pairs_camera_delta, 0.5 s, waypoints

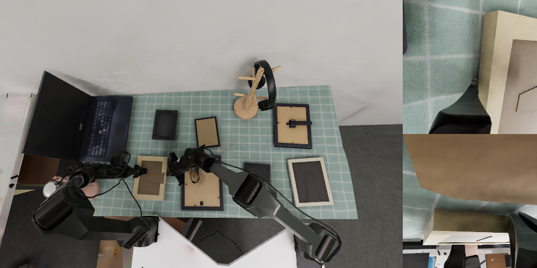R -144 181 878, -56 45 69, 34 89 -31, 0. L -283 167 876, 55 15 83, 84 -11 -54, 69. Camera 893, -9 -27 -96

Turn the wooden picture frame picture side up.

R: position x=-5 y=-6 z=+6 rotation rx=+1.2 ry=-0.4 rz=+0.3 | L: position x=+16 y=+5 z=+2 rotation rx=-0.1 ry=+1.2 rz=+0.5 grip=-1
